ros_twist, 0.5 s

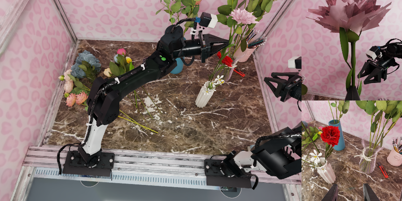R 281 -390 317, 75 54 -38, 58 -82 -2, 36. L 341 -197 418, 4 -98 21, -99 -1 15, 0. Camera -122 28 871, 46 3 -89, 6 -100 0

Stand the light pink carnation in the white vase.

right_twist: {linear: {x: 0.000, y: 0.000, z: 0.000}, angular: {x: 0.00, y: 0.00, z: 0.00}}
right_gripper: {position: 0.037}
left_twist: {linear: {x: -0.005, y: 0.008, z: -0.108}, angular: {x: -0.06, y: 0.06, z: -0.01}}
left_gripper: {position: 0.000}
